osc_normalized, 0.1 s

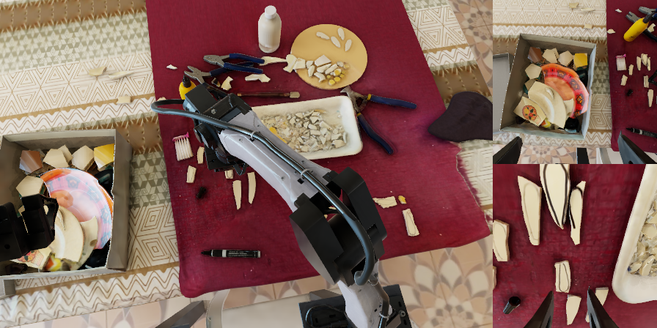R 381 -20 40, 3 0 -100, 2 -100 0, 32. L 273 281 315, 50 3 -87, 2 -100 -2, 92. Camera 153 -22 743, 30 -4 -95, -17 -98 -1

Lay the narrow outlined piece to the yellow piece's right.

[-0.001, 0.001, -0.007, -0.005, 0.001, 0.004, 0.32, 0.000, 0.000, 0.000, 0.000, 0.000, 0.000, -1.00]
